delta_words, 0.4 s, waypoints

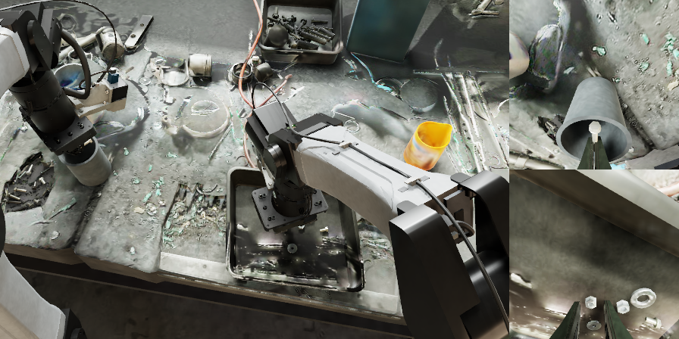R 68 681 266, -2 100 -2, 94 3 34, 24. L -274 611 364, 0 100 1, 68 0 -73, 3. Camera 707, 2 88 47, 100 -3 0

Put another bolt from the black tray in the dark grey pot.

R down 10 near 2 tipnear 2 tipright 1 close 24 L left 1 down 11 near 1 tipnear 2 open 15
